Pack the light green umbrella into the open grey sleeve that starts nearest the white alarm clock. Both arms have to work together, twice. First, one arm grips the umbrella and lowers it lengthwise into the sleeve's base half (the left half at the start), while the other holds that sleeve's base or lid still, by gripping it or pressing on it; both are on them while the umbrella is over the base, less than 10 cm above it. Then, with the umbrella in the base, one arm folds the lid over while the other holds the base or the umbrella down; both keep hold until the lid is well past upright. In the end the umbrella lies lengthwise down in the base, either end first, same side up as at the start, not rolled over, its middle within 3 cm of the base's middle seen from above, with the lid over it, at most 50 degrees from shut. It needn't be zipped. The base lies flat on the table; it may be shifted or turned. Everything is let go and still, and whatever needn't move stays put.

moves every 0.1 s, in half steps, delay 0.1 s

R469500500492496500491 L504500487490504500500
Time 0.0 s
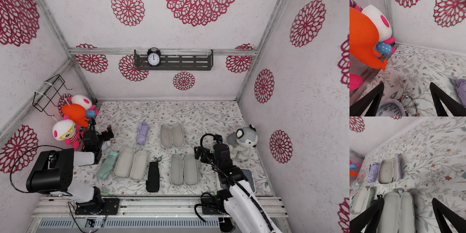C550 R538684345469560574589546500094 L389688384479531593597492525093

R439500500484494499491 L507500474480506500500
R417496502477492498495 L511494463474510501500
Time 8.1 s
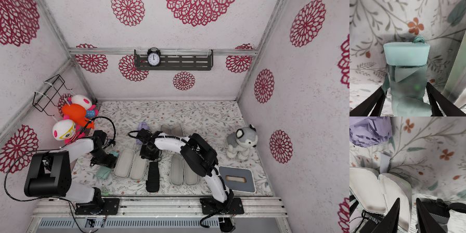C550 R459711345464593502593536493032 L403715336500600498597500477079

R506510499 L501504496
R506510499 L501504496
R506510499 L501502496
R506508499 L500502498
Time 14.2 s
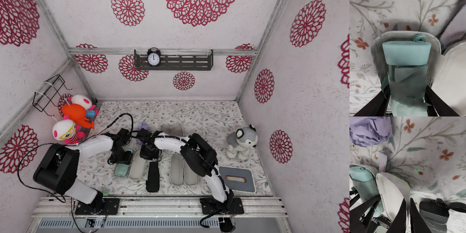C550 R459710345465594501593535494008 L427712338498600498599502490065

R502490498 L502442500507502486500
R502492498 L502458498513502473500
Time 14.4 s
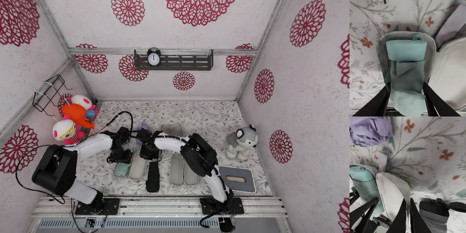C550 R459710345465594501593535494008 L428707339500600500599500490065

R502492500 L500474492515502462500
R502492498 L500486492516504458500
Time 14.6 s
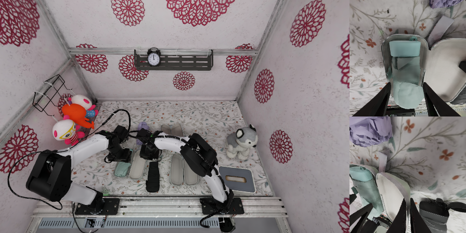C550 R459710345465594501593535494008 L427705338507600502599493492065

R502492498 L510488498519508453494
R502492498 L518484507525510452494
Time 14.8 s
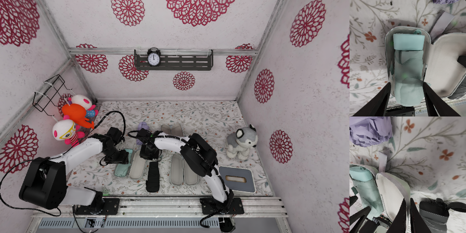C550 R459710345465594501593535494008 L426706336518598505598483493063

R502492500 L518482511529510449489
R502492500 L520480510531510449489
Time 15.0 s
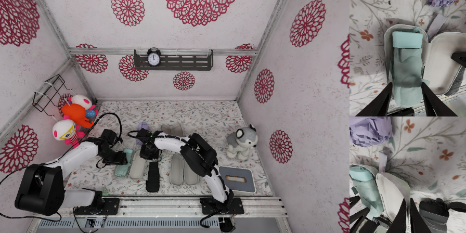C550 R459710345465594501593535494008 L426706335529595509596472493057

R500492500 L519478513531510449489
R500492498 L523476512531512449489
